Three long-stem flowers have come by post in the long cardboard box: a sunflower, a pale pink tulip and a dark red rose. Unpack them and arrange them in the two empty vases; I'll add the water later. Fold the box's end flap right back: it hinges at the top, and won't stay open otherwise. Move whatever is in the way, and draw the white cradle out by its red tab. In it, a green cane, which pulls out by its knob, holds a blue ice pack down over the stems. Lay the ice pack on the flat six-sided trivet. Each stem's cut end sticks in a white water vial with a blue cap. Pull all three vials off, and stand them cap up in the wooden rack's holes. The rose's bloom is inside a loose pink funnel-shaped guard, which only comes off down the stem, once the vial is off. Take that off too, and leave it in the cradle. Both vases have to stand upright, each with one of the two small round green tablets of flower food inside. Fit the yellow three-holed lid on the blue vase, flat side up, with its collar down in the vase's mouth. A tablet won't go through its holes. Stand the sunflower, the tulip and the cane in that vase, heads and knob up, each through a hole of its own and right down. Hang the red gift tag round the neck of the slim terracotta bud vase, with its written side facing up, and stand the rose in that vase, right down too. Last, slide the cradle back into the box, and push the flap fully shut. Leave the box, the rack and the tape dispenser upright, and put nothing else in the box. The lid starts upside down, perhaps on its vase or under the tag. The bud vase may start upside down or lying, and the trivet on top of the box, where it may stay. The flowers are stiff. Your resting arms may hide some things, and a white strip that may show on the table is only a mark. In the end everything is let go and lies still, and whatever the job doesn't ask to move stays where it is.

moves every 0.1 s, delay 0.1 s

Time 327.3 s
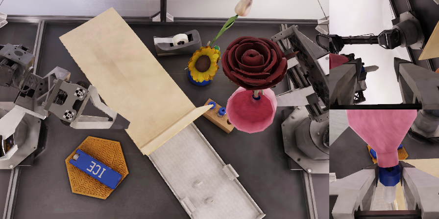C572 R537599287414536465457482588020 L485597273584544469468587536036

R495500506495504500490
R495506504502500495490
R496510503508498490490
R496512502515496486490
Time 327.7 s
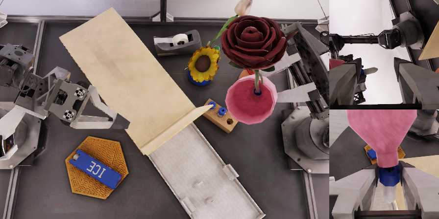C572 R537600289414541468458481589020 L485597273584544469468587536036

R496512501521494483490
R496513502523493481490 L510504496
R495514503524493481490 L520509493
R495514504525493481490 L528513489
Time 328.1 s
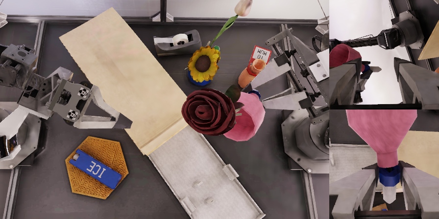C572 R538605289427564475447471580020 L487598274584544469467587536036

R496514503525493481490 L532512486
R496513503525493481490 L534510486
R496512503525493481490 L535509485
R495512503524493482490 L535508486
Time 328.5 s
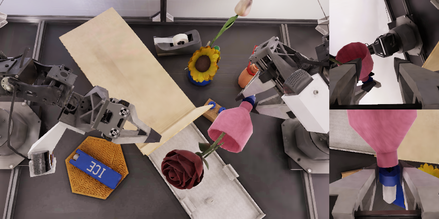C572 R538611289451587494430464562020 L500607269583546469466587536036

R496512503524493482490 L535508486
R496508502519495487490 L529505488
R495506501514497490490 L524501489
R495502501507499495490 L513494493
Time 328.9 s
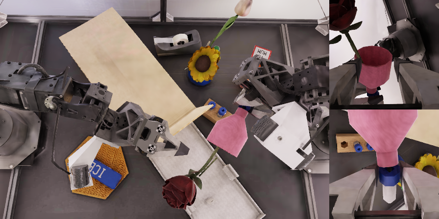C572 R538615290468594513419465547020 L510613265583546469465587536036

R495501501503500498490 L506490495
R495499500 L502489497
R495499500 L501489497
R495499500 L500489497
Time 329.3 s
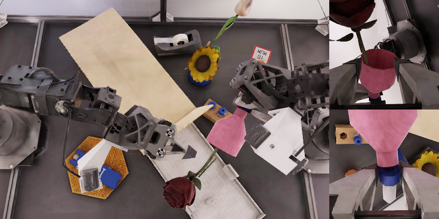C572 R538615290470594516418466546020 L512613265583546469465587536036

R495499500 L500488497
R495499500 L500489497
R495499499 L500489497
R496499499 L500489497
R497499500 L500489497
R498500500 L500488497
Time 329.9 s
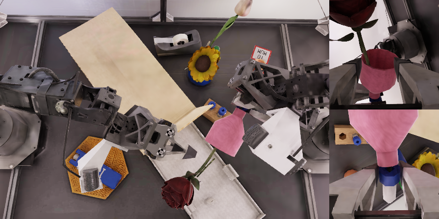C572 R538615290470594516418466546020 L512613265583546469465587536036

R498500500 L500490497
R498500499 L500491497
R498500500 L499492497
R498500500 L499492497
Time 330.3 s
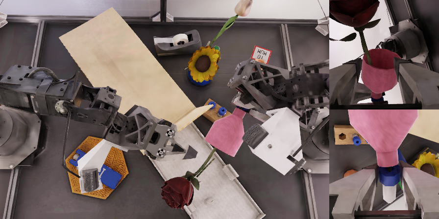C572 R538615290470594516418466546020 L512612264583546469466587536036

L500492498
R498500500 L500492499
R498500500 L500492499
L500492499
L500492498
L499493498
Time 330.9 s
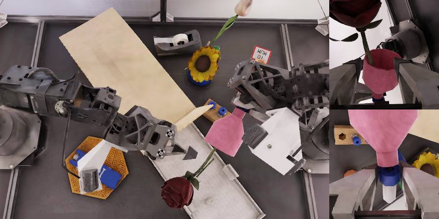C572 R537615290470594516418466546020 L512612264584545469466587536036

L499495499
L499495500
L499495500
L499495500
L499495500
L499495500
L499497500
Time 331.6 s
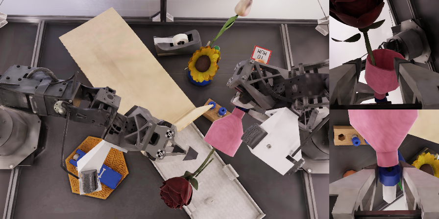C572 R537615290469594516418466546021 L512611264584545469467587536036

L499497500
L499498500
L499497500
hold
L499497500
L499497500
hold
L506500499494499502500
L513500499489498503500
L519506498488498504500
L521510500489498505500
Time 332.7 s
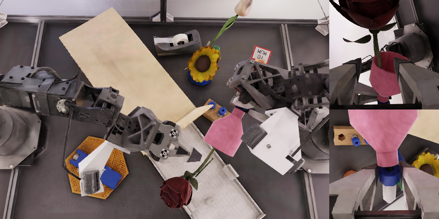C572 R537615290469594516418466546021 L514610262583543466466589530036

L520510501492498503500
L518510500496498502500
L511507500
L506505501
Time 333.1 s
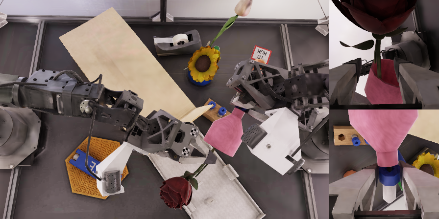C572 R537615290469594516418466546021 L520612262583543464463590523036

L502503501
L502503501
L501503501
L501502501
L501504501
L501503500
L501503500
L501504500
L501504500
L501503501
L501502500
hold
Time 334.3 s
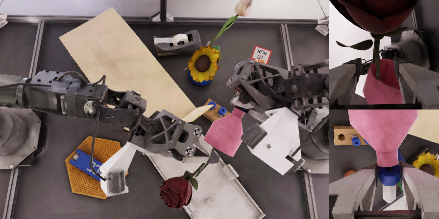C572 R537615290469594516418466546021 L521613262583543464463590523036

hold
hold
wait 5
L500500500499500500465
L500501500500500500465
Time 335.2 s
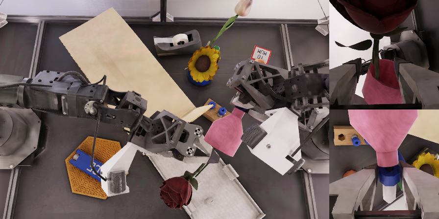C572 R537615290469594516418466546021 L521613262583543464462590522022

L500500500500500500479
hold
hold
hold
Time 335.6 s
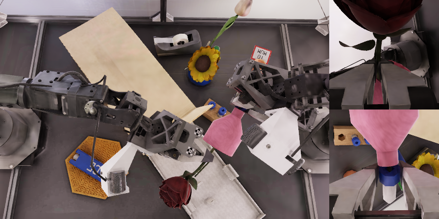C572 R537615290470594516418466546020 L521613262583543464462590522000

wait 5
R504502506
R508505513500501499490
R511505517
R511506520
R510506520
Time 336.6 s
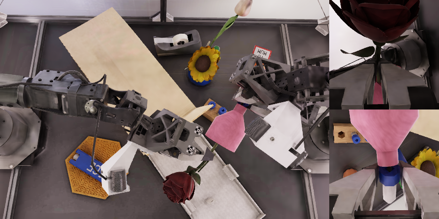C572 R539616294469594515418466546020 L521613262583543465462590522000

R511505520
R511505520 L500500498
R511505521 L499501498
R510507518 L500501498
